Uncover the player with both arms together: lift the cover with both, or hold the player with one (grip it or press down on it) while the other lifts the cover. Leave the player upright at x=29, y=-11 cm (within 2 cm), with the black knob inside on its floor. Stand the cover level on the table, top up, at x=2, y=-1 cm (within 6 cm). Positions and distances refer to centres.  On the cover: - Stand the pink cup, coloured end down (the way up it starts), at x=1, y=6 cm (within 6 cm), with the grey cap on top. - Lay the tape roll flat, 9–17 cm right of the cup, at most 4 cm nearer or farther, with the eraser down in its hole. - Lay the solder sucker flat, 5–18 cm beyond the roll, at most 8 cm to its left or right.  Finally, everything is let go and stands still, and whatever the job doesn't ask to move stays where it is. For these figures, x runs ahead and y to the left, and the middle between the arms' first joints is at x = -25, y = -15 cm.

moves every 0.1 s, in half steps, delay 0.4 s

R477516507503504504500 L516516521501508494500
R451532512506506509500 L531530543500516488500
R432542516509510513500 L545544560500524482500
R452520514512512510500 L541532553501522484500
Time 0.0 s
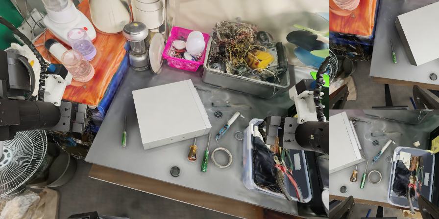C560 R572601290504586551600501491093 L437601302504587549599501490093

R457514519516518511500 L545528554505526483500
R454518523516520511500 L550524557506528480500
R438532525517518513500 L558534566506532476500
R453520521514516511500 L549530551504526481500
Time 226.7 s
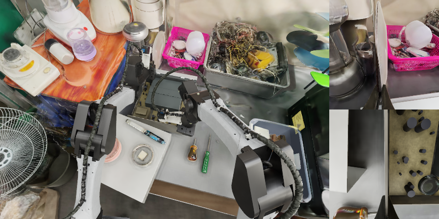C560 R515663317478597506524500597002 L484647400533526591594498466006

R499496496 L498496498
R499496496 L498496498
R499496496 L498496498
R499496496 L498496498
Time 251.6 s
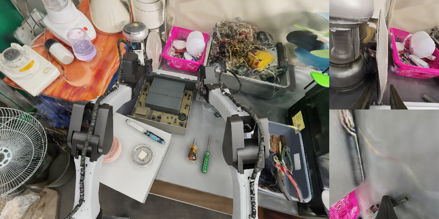C560 R547673376511579560481561423001 L479644401529528591595478477025

R540410484518502497500 L507506495501494504494
R541414480518502497500 L507508495499494506495
R535424481516502497500 L503508495499494506495
R537408482520502498500 L503510493501494506495
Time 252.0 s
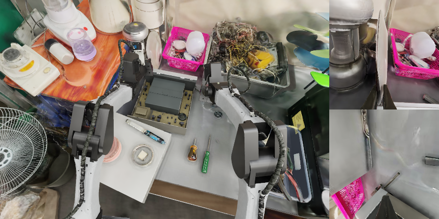C560 R548661368510579561480561424001 L480644401528528592595478477008

R536404487522500498500 L505510493501494506504
R536414485518500497500 L503510493501494506500
R535418489518502497500 L503510493499496506500
R530426496518502497500 L501510494499496506500
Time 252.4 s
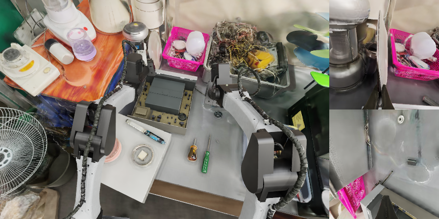C560 R551655360510579560480561423001 L482644401525527593596479480006

R528438497516502497500 L501512494499498506500
R527440501516502497500 L501512494501498506500
R525442505518502497500 L500512492501498506500
R524444508518502497500 L500512492499498506500
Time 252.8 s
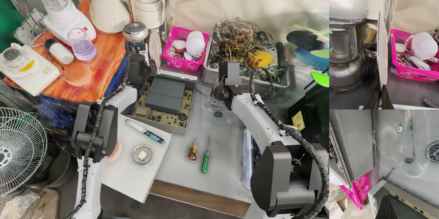C560 R554647355510578562480562424001 L483644401523527594597481482006

R524444509518502497500 L501512494499500506500
R525444511518502497500 L499512494499500506500
R524448516518502497500 L502512491500498508500
R522452518518502497500 L506514491500496510500
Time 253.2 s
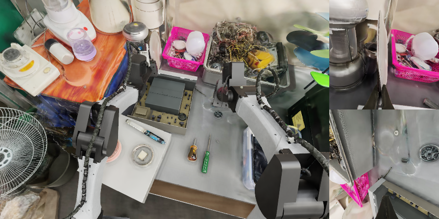C560 R555644351510579561480562424001 L483644401521527594597481484006

R521456522518502497500 L504512491500496508500
R519456523518502497500 L500512492499498506500
R519456523518502497500 L499512494
R519456523518502497500 L497512495
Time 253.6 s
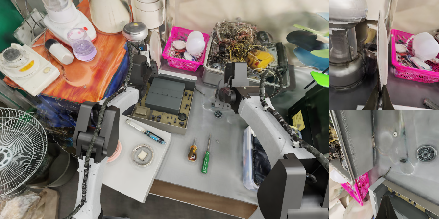C560 R556643349509579561480562424001 L484644400520526594597482484006

R519454523518502497500 L497512495
R519454525518502497500 L497512495
R517456523518502497500 L497512495
R515458524518502497500 L497512495
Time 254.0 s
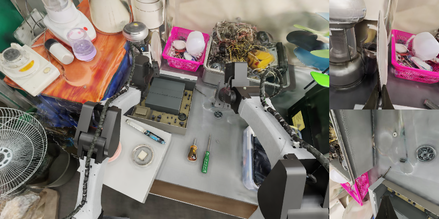C560 R556643349509579561480561424001 L485644400518526595598484486006

R513458524518502497500 L497512495
R513458524518502497500 L497512495
R513458524518502497500 L497510496
R513458524518502497500 L497510496
R513458524518502497500 L497510496
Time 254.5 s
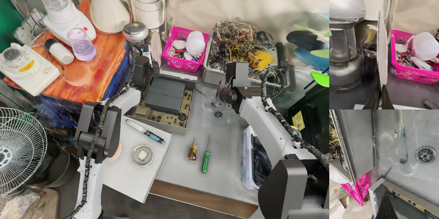C560 R556642349510579561480562424001 L485644400518525595598484485006

R513462522516502497500 L495510497
R511470516512502498500 L495510497
R508480511508502498500 L495510497
R506486509 L495510497
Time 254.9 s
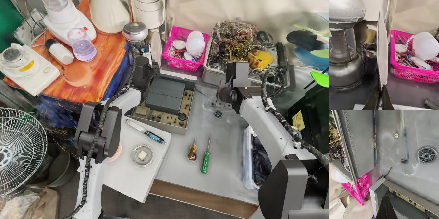C560 R557641350510578562480563425001 L485645400519525595598485485006

R504488507 L495510497
R504488507 L497510496
R503490505 L495510497
R503488505 L497510496
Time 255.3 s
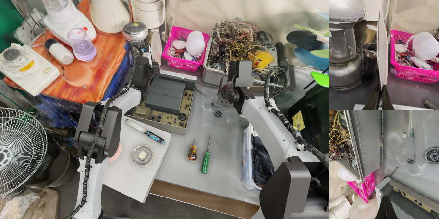C560 R558639351510575566480566428001 L485645400519525595598485485006

R503490505 L497510496
R503490505 L497510496
R503490505 L495510497
R503490505 L497510496
R493512518 L497502496496500503540
R482536530 L499494496495500503540
R471560540 L500488498498500500530
R466586545 L500474502504500499507
R458604545 L501466504507500496500
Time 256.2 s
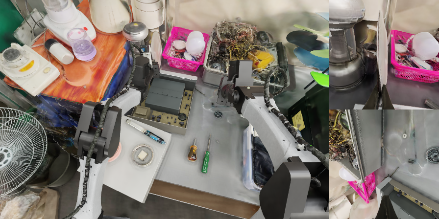C560 R558638352510574566480567428001 L485645400518525595598485485013

R458602543 L501464506507500496500
R463592542 L497454484507500496500
R465584542 L493442463507498496500
R471574538 L490428447509500496500
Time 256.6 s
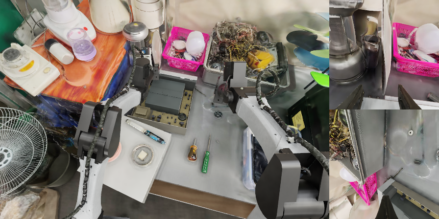C560 R555643357511572568481569430001 L484649399518531594598487486050

R474568536 L491404443513500493500
R481564528 L487392443515502495500
R484562524 L482384442515502495500
R485560517 L471380447514504497500
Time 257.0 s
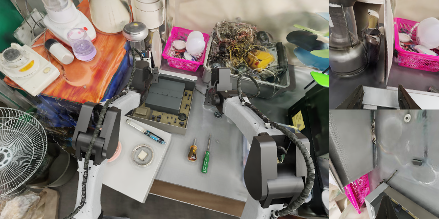C560 R550656362511573567481568429001 L483651394517534592598488486050

R485558515 L459384449508508500500
R484554511 L456400454504510501500
R484554511 L444414452498510502500
R486556511 L441426448493510505500
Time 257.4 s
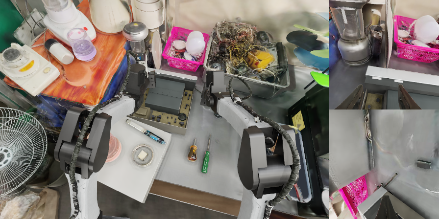C560 R549662365511573568481569430001 L480645383517537592598489487050

R486556511 L446432443491512506500
R487550507 L450430441489514506500
R486542503 L449432437489514506500
R488536500 L449436437489514506500
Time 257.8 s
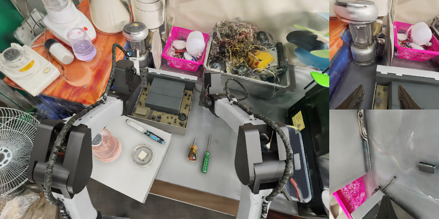C560 R548665367511572568480569430001 L472634376518538591598491484050

R488536500 L448438435489516506500
R490536500 L450438434487516507500
R490536500494500499500 L451436436489516506500
R489538498494500499500 L453426438491516508500
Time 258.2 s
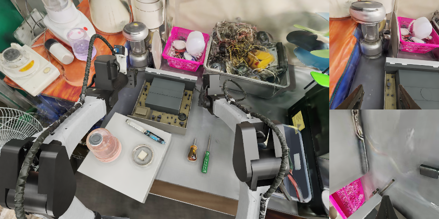C560 R547667368511572568480569430001 L462627368519546587598494481050

R489538498494500499500 L453416440493516507500
R489538498494502499500 L458414441495516507500
R489540498494502499500 L473426454499514504500
R489540498494500499500 L479436457498514502500
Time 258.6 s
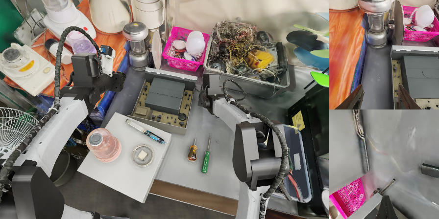C560 R547667368511572569480569431001 L453624358521556580597496478050

R489540498494500499500 L484442462500512500500
R489540498492500500500 L481440467502510500500
R489540496492500500500 L482436471504508501500
R489540496492500500500 L489434476506508501500
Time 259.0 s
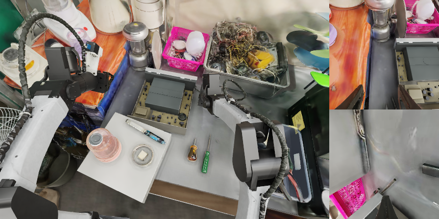C560 R547667369511571569480570431001 L445617351521562576596499473050

R489542494492500500500 L492434479508508500500
R491542494492500500500 L494438481510506498500
R491544494492500500500 L493438483510506498500
R491542494492500500500 L493438483512506498500
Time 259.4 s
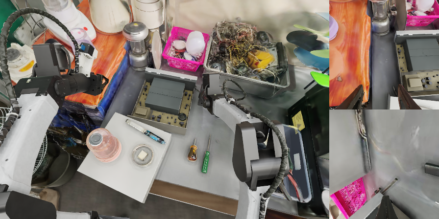C560 R547666369511571569480570432001 L441616346522567571596499471050

R489544494492500500500 L493434487512506500500
R491544494492500500500 L496440491514504497500
R491542494492500500500 L501442494514504497500
R491544494492500500500 L504446497514502497500
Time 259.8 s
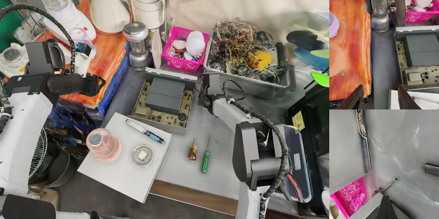C560 R547666369511571569480570432001 L439615344523569569595499469050

R491544494492500500500 L504444497514502497500
R491542494492500500500 L502444500516502497500
R491544494492500500500 L502442500516502497500
R489542494492500500500 L502444500516502497500
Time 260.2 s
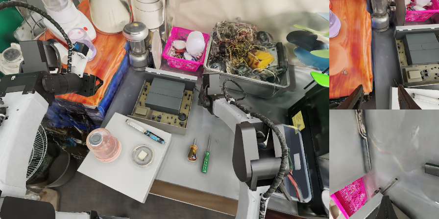C560 R547666369511571569480570432001 L438614343523570568595500468050

R491542494492500500500 L502442500516502497500
R491542494492500500500 L502444502516502497500
R489542494492500500500 L502442502516502497500
R491544494492500500500 L502442502516502497500
R491544494492500500500 L502442502516502497500
R491542494492500500500 L502444502516502497500
R491542494492500500500 L502444502516502497500
R491542494492500500500 L502452500514502497500
R489542494492500500500 L502460500512500498500
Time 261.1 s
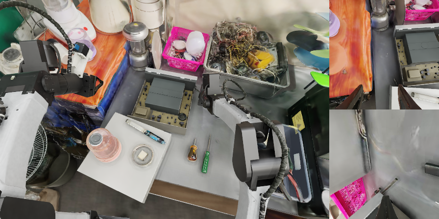C560 R547666369511571569480570432001 L438614342523570568595500468050

R491542494492500500500 L500462500512500498500
R491538496492500500500 L500464500512500498500
R493532495494500499500 L500464500512500498500
R493530495 L500464500510500498500
